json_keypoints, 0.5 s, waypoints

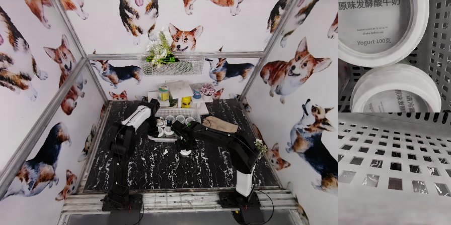R 265 -43 74, 7 0 -100, 12 -99 1, 71. L 392 138 86, -1 -16 -99, -100 4 0, 80. Camera -114 58 882, 64 -1 -77, -2 -100 -1
{"right": {"points": [256.3, -42.6, 193.5, 259.5, 2.6, 73.4, 270.1, -88.1, 74.3]}, "left": {"points": [393.0, 157.5, 204.4, 342.4, 140.1, 85.9, 442.2, 136.4, 85.9]}}

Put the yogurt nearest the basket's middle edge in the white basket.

{"right": {"points": [257.7, -81.5, 335.2, 235.4, -42.8, 215.7, 295.0, -105.8, 215.7]}, "left": {"points": [365.7, 222.8, 292.9, 349.1, 160.1, 180.4, 430.9, 216.3, 180.8]}}
